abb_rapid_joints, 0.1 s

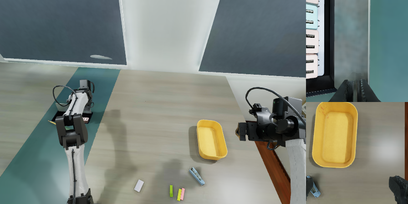R joints -12 76 99 -83 -5 -12, 277 -353 314, 50 -2 -87, 2 -100 3, 81. L joints 15 141 129 -49 -19 -76, 557 512 83, 36 43 -83, 92 0 40, 2. Camera -80 39 838, 69 2 -73, 7 -100 3
T_ROB_R: MoveAbsJ [-11.9,76.2,99.1,-82.9,-4.8,-12.4], vmax, fine, tool0;
T_ROB_R: g_MoveTo 81.2;
T_ROB_L: MoveAbsJ [14.9,141.1,129.1,-48.7,-18.6,-76.0], vmax, fine, tool0;
T_ROB_L: g_MoveTo 2.3;

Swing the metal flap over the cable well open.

T_ROB_L: MoveAbsJ [15.9,139.6,122.2,-44.8,-18.3,-74.8], vmax, fine, tool0;
T_ROB_L: g_MoveTo 15.0;
